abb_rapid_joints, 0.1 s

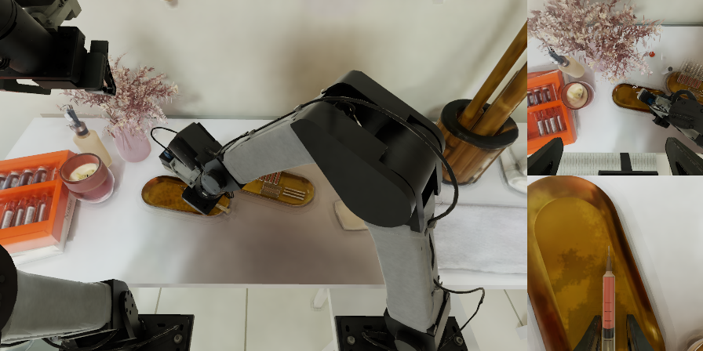R joints 53 118 70 -10 4 -9, 298 147 19, 38 37 -85, 85 -51 15, 24. L joints 12 76 97 -84 5 11, 271 273 320, 47 1 -88, 0 -100 -1, 92. Camera -89 7 573, 62 0 -78, 1 -100 1
T_ROB_R: MoveAbsJ [53.1,118.0,69.9,-10.2,4.5,-9.4], vmax, fine, tool0;
T_ROB_R: g_MoveTo 24.2;
T_ROB_L: MoveAbsJ [12.4,76.0,97.3,-83.8,5.4,11.0], vmax, fine, tool0;
T_ROB_L: g_MoveTo 92.2;

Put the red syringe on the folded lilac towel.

T_ROB_R: MoveAbsJ [53.1,118.1,70.2,-10.6,3.3,-10.6], vmax, fine, tool0;
T_ROB_R: g_MoveTo 24.3;
